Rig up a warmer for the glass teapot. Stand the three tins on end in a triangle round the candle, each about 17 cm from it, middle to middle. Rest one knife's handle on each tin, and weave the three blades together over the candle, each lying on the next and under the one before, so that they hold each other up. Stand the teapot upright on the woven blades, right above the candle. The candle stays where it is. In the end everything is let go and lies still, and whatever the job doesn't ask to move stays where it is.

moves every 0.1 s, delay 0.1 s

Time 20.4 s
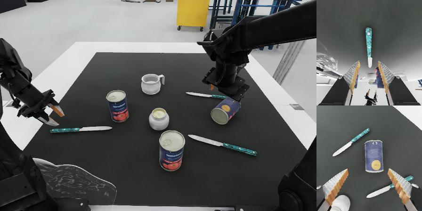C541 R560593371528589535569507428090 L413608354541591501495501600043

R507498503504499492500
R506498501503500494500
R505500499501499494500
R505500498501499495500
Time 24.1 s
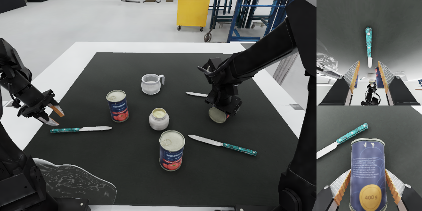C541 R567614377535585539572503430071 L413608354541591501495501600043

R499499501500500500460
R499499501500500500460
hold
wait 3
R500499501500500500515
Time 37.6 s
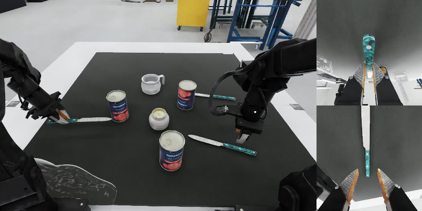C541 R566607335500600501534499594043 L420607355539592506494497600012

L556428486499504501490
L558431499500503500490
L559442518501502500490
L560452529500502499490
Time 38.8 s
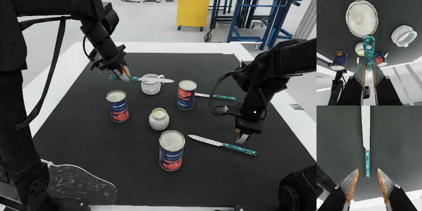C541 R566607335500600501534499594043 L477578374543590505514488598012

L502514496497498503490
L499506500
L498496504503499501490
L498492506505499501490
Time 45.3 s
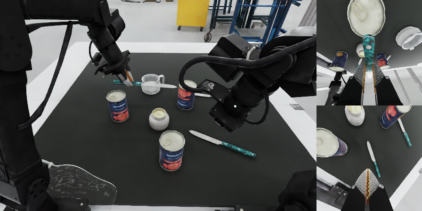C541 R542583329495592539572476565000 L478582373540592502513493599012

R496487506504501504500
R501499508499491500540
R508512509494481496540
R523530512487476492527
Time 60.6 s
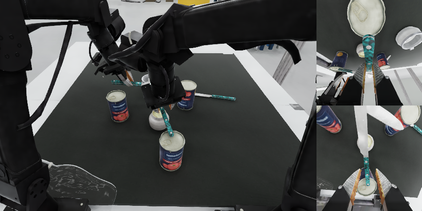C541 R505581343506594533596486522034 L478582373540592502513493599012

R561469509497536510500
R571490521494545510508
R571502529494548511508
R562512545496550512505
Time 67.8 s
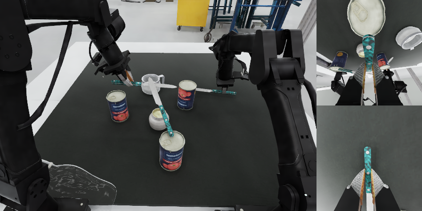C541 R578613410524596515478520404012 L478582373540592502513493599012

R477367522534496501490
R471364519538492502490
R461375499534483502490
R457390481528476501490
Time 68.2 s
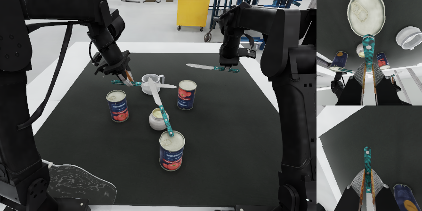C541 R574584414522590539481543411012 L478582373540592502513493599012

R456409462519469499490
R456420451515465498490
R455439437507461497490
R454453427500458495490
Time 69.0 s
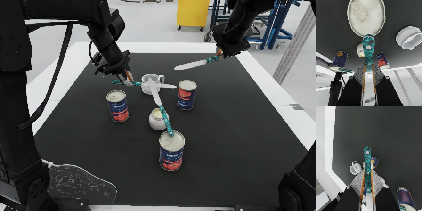C541 R550561380496588546543543421012 L478582373540592502513493599012

R441547473483464496490
R446549490487472498490
R463535501493483500490
R476519508499490502490
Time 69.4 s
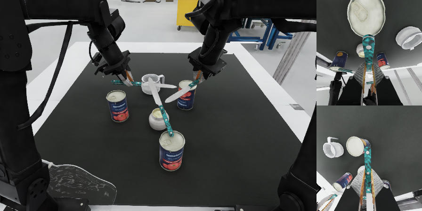C541 R534579373492597524571523433012 L478582373540592502513493599012

R487517504498495503490
R492524497494497502490
R493519494494498502490
R492508496496498503490
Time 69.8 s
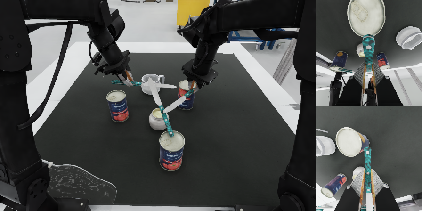C541 R532589373494598517574516435012 L478582373540592502513493599012

R491494499500498504490
R491488501502498505490
R491488501502498505490
R491488502502498505490
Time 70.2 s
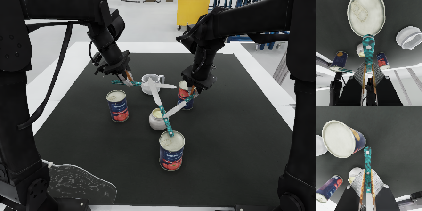C541 R532593372494599514575514435012 L478582373540592502513493599012

R492488502503499504490
R494488503503499503490
R495489503503500503490
R496489503503500502490
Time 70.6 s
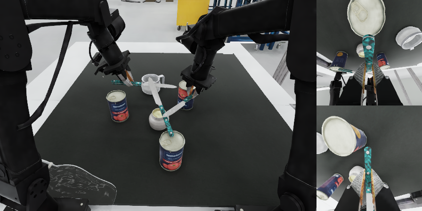C541 R531593371492599513575515435012 L478582373540592502513493599012

R497490503503500501490
R499492502
R499493500
R499495499
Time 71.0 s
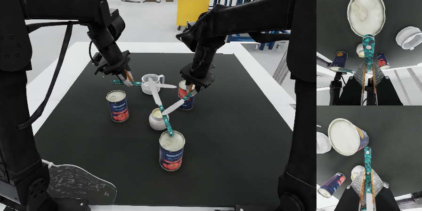C541 R531591372490598515575517436012 L478582373540592502513493599012

R500498499
hold
hold
R501502500
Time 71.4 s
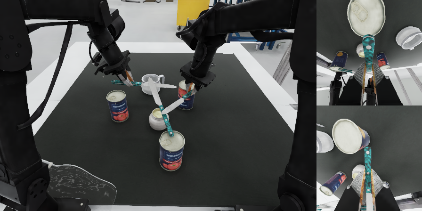C541 R530590372490598516575518436012 L478582373540592502513493599012

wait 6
R498501503499499500490
R495500505498498500490
R494500509
R494506508498499500490
R498516500495499498490
R500519496493499498490
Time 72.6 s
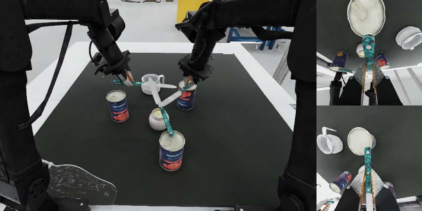C541 R528585377487597521574523437012 L478582373540592502513493599012

R500517496494499498490
R500516495494499498490
R500515496494499498490
R500515496494499498490
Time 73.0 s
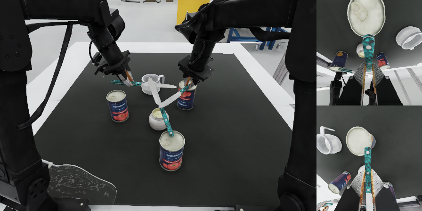C541 R528586377488597520575523437012 L478582373540592502513493599012

R500512496495499498490
R500507496497499499490
R498505497495499500490
R496507498493499500490
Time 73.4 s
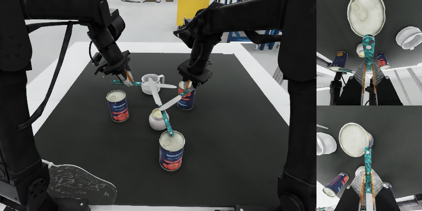C541 R528590376490598516575518436012 L478582373540592502513493599012

R494506504493500501490
R493504508493500502490
R493498513495500502490
R493494516497501503490
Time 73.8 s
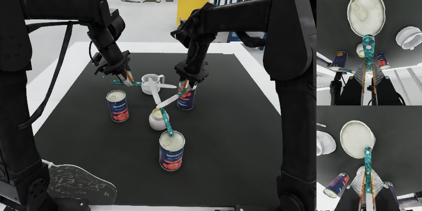C541 R525591379489599511575516436012 L478582373540592502513493599012

R496494514499501502490
R498495512500501502490
R500498508502501500490 L499502503502499501490
R501501507505502498490 L499504506504498503490
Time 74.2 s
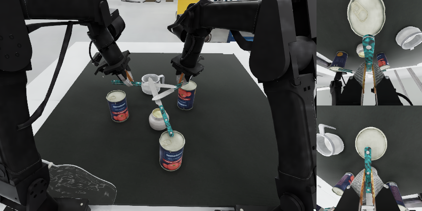C541 R522588384486598513575519436012 L478582373540592502513493599012

R503499506507503497490 L500508506504498503490
R505496507510504496490 L502510506504499504490
R504495506511504496490 L503513505504499501490
R503492507512504496490 L504515505504499500490
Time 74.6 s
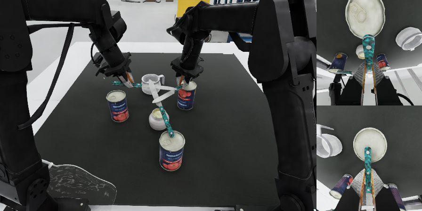C541 R523591384489599513575517436012 L478584373538592503513492599012

R503490507513504497490 L505517504502500494490
R503490507512503497490 L505515505502502490490
R502493505510503498490 L504515504501501489490
R500496504508502498490 L503516502500501490490
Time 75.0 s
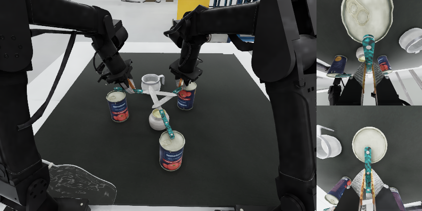C541 R523592384493598518576517438012 L479590372540592502514492599012

R499499502505501499490 L499513503500500493490
R499502500502500500490 L497512502500500495490
L498509502500500497490
L497507502
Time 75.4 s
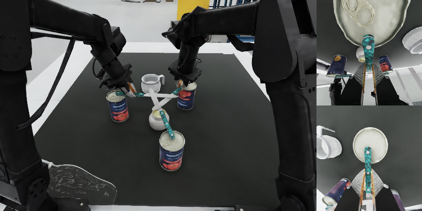C541 R522593384495598521577517439012 L480593372546589501513492599012

L497506502
L497506502
L497506502
L497506502
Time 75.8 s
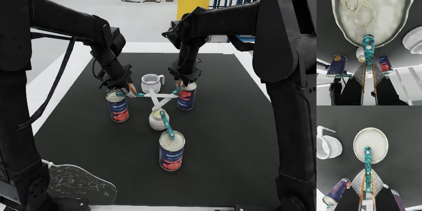C541 R522593384495598521577517439012 L480593372546589501513492599012

L497505502
L497504502
L497504502
L498503501
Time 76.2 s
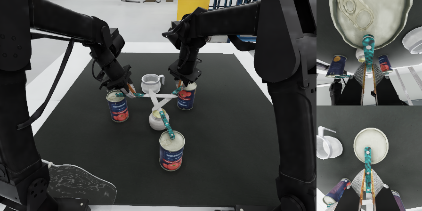C541 R522593384495597522577518439012 L480594372547588501513492599012

L500503500
L500503500
L500503500
L500502500
L500502499
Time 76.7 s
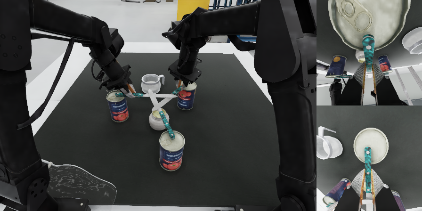C541 R522593384495597522577518439012 L479594372547588501513491599012

hold
hold
hold
R500499500500501500523 L500501499500500500523
R499499501500501500523 L500501499500500500523
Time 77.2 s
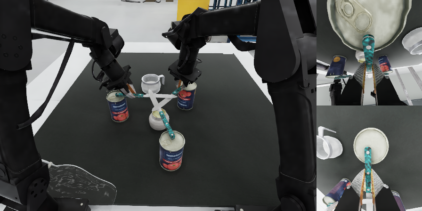C541 R522593384495597522577518439014 L479594372547588501513492599014

R499499501500500500518 L500500500500500500518
R499498501 L500499501
R499498501
R500498501
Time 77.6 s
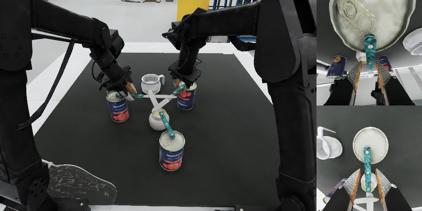C541 R522593384495597522576518438034 L479595372547588501513492599033

R500498501
R499498501
R502486497 L495484497501502502500
R505474492499500499500 L491469493502503503500
R507458487500500500500 L482459499506508510500
R508446483 L475451506512511516500
R515443466 L478456518517520522500
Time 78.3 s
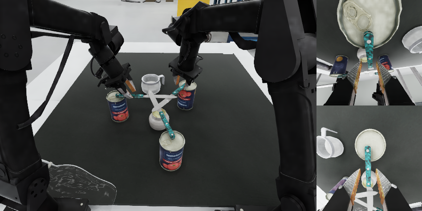C541 R523588383495598521576517438034 L478590373544590501518490598033

R522442452500500500500 L484468523518527527500
R531452439500501500500 L492475534521532531500
R536465435 L497484541522535535500
R532484441 L505490553527535537510
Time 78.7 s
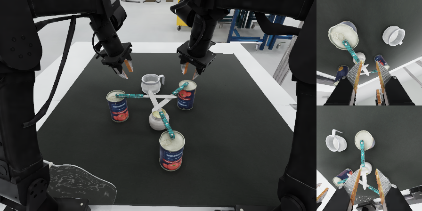C541 R529571371494597524576520439034 L475578385526595515543474587033

R526495451 L510490565532534537510
R517501469 L512500566531532539506
R510502483 L514509567531531541500
R505501494 L512523558525528540500
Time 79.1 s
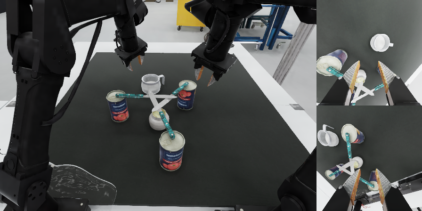C541 R535568357494597523576519438034 L479581402503594534577476559043

R504501495 L511530551522526539500
R504501495 L507530539515521532500
R504501495 L504528528510516527500
R503500496 L501516517507510518500
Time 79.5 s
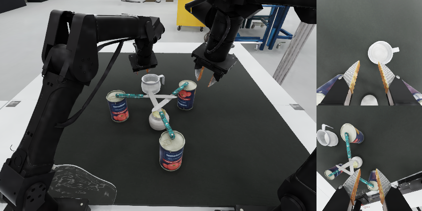C541 R536568357495597522577518438034 L483595413484586548594499533043

R502498498 L501504511506505511500
R502497500 L501494508506502506500
R501499500 L502491507506501504500
L503492506505501504500
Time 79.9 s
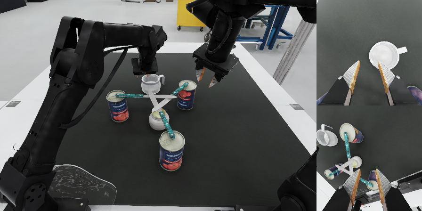C541 R536568356495597522576518438034 L482599416479584550596508527043

L503493505505501503500
L503494504504500502500
L503496503503500501500
L501497501
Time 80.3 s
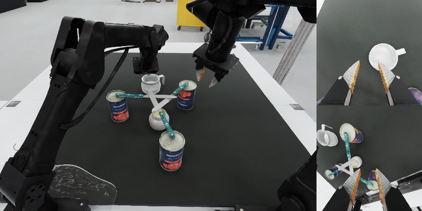C541 R536568356495597522576519438034 L482598417477582553596510527043

L500498501
hold
hold
hold
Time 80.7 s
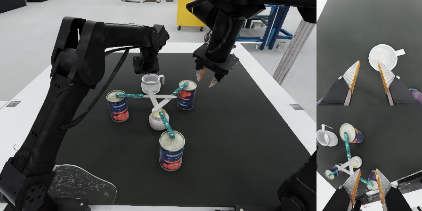C541 R536568356495597522576519438034 L483598417476581554596510527043

L497511510500500498500
L494523519501500497500
L494530521500501497500
L495531518499501496500
L495521516500500496500
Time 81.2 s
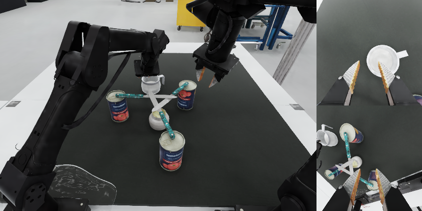C541 R536568356495597522576519438034 L483604420477580554596510526043

L497511515502500496500
L499510509501500497500
L499513503500500499500
L498512501
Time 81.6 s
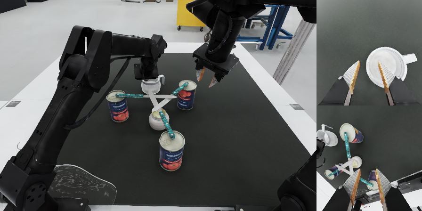C541 R536568356495597522576519438034 L482608422477580555596509527043

L497512500
L496512498
L495512498
L495512497
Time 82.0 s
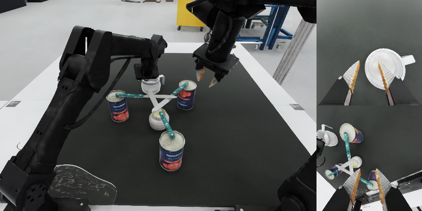C541 R536568356495597522576519438034 L482608423477579556596508527043

L495512498
L496510498497500500460
L497507499498500500460
L497504500499500499478
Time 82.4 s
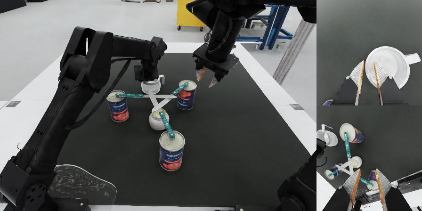C541 R536568356495597522576519438034 L482610423477580556596509527017

L498505498498500499490
L498505498498500499490
L498505498498500499490
L498504498
L498504498
L498504498
L498504498
L498504498
L498504498
L498504498
L498504498
L499463506506499497490
L501423515515498494490
L503410515516499493490
L504398516518499491490
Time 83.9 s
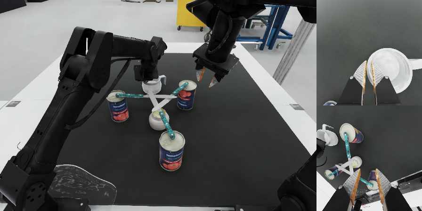C541 R536568356495597522576519438034 L482610423477580556596510526011

L506393514521501490490
L508392510522503489490
L511374508527506487490
L515359510532509484490
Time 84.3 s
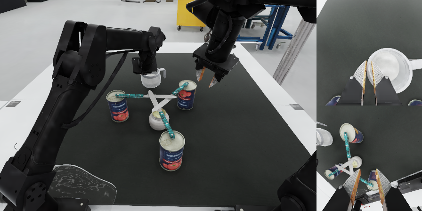C541 R536568356495597522576519438034 L481599423479578559597506525011

L515357494534515484490
L513357477534521486490
L515368456530527490490
L522374448528531492490
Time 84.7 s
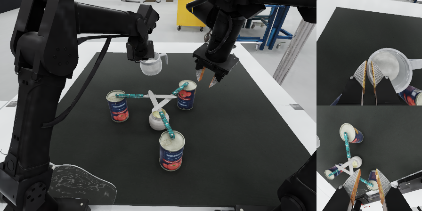C541 R536568356495597522576519438034 L481578416493571570599498512011

L526393439521533497490
L527411430514534501490
L533429425508534504490
L534446420503533506490
